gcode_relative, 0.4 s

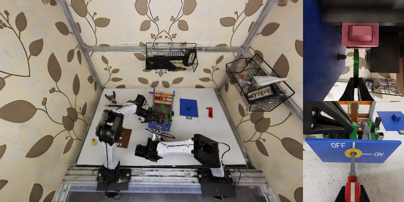R 218 40 95, 85 -15 -51, -18 -98 -1, 16. L 327 34 121, -15 -86 -50, 98 -18 0, 7. Camera -127 70 889, 63 1 -78, 1 -100 -1

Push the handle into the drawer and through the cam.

T1 G91 G1 X5.5 Y-2.8 Z-0.6 A-0.3 B-0.3 C0.1 S0.0
T2 G91 G1 X0.1 Y-0.1 Z0.1 A0.0 B0.0 C0.0 S0.0
